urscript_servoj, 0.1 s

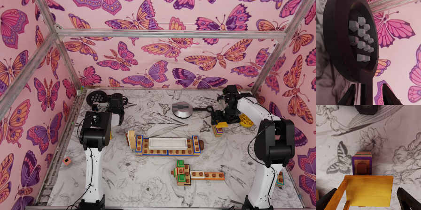R joints 3 118 94 -56 0 -2, 435 -276 75, 18 2 -98, 11 -99 0, 91. L joints -4 138 84 32 -32 -89, 613 357 52, 82 48 -32, 39 -5 92, 42. Camera -116 71 879, 64 -1 -77, 0 -100 1
servoj([0.0510, 2.0544, 1.6445, -0.9741, 0.0013, -0.0395]) # right
rq_move(9) # right
servoj([-0.0714, 2.4069, 1.4583, 0.5595, -0.5540, -1.5447]) # left
rq_move(143) # left

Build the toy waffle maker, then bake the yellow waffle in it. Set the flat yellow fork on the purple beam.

servoj([0.0490, 2.0692, 1.6343, -0.9475, 0.0146, -0.0344]) # right
rq_move(6) # right
servoj([-0.0686, 2.4124, 1.4695, 0.5308, -0.5231, -1.5421]) # left
rq_move(142) # left
